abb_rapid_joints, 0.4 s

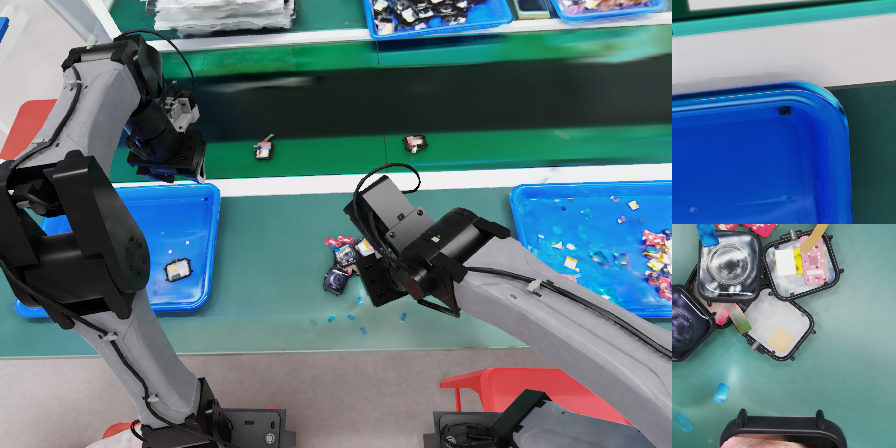R joints 41 75 53 -48 7 15, 222 -45 109, 31 12 -94, 41 -91 2, 38. L joints 10 116 102 -72 1 14, 395 292 112, 5 1 -100, -7 -100 -1, 51. Camera -3 0 702, 46 5 -89, 2 -100 -5
T_ROB_R: MoveAbsJ [40.5,75.4,53.0,-48.5,7.0,15.2], vmax, fine, tool0;
T_ROB_R: g_MoveTo 37.7;
T_ROB_L: MoveAbsJ [10.5,116.0,101.7,-72.1,0.8,14.4], vmax, fine, tool0;
T_ROB_L: g_MoveTo 50.7;

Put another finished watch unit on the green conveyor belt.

T_ROB_R: MoveAbsJ [41.1,73.3,52.8,-46.5,9.0,18.0], vmax, fine, tool0;
T_ROB_R: g_MoveTo 31.8;
T_ROB_L: g_MoveTo 50.9;
